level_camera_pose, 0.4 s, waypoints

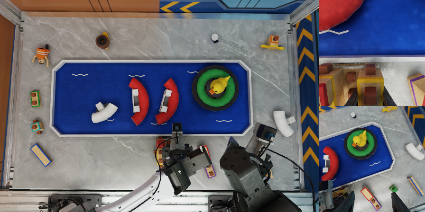R 226 587 -48, 21 82 54, 94 -2 -34, 53. L 72 813 -76, 7 96 28, 100 -8 1, 31. Camera 860, 1 100 10, 100 -1 0
R557647238521582554594498466053 L518703231507596528600492501031

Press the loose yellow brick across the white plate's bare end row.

L516708229500597522600500501000
